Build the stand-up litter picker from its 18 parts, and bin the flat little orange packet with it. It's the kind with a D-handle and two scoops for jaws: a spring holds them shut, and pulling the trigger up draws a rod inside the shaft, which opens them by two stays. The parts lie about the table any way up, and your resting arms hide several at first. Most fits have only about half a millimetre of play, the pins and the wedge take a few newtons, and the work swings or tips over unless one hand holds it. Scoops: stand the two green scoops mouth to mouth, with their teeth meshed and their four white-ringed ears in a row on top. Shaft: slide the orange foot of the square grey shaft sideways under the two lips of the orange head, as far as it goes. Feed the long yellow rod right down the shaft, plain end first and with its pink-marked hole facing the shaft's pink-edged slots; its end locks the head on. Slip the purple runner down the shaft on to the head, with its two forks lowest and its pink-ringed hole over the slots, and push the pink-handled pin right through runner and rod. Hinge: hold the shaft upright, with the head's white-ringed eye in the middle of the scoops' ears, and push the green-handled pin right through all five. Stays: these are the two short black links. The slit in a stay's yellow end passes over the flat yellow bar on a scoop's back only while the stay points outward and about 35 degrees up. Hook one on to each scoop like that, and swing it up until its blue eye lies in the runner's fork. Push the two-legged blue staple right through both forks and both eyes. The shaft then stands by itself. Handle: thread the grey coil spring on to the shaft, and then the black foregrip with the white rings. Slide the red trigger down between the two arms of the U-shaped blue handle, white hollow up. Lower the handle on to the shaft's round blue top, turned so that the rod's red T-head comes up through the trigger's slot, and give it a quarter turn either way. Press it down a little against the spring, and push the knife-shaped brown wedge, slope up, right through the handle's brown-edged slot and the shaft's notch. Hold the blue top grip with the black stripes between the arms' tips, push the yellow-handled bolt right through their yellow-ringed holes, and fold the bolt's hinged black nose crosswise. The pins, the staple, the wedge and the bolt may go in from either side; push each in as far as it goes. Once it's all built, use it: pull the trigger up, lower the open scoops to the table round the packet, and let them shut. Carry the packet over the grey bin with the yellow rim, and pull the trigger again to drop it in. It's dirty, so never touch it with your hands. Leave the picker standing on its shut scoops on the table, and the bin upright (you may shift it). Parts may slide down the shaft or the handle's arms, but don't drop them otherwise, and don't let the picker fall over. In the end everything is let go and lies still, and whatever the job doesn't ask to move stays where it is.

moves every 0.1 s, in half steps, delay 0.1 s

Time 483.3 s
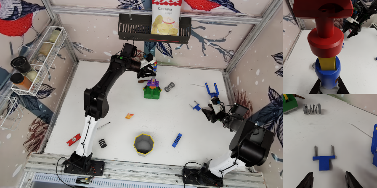C558 R602719363456552573583493556047 L523678396592539491491500400018

R493504479497486514500
R490502481497486514500
R483500483497488514500
R479496487498490513500
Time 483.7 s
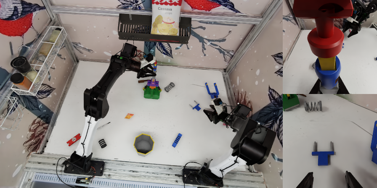C558 R605720362453553571581494558047 L523678396592539491491500400018

R478496488498492513500
R479496490500492514500
R480496491500494514500
R485496493500494511500
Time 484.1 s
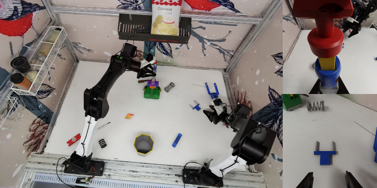C558 R603720361450552569580496560047 L523678396592539491491500400018

R490496496500496508500
R494498497
hold
hold
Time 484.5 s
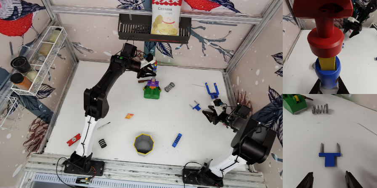C558 R602720361447550568579499562047 L523678396592539491491500400018

hold
hold
R496514510
R488526517
R484538524
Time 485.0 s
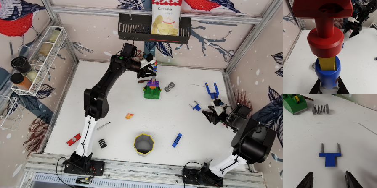C558 R602721361447550568579500562047 L523678396592539491491501400018

R481542526
R484532518
R488530517
R490528515
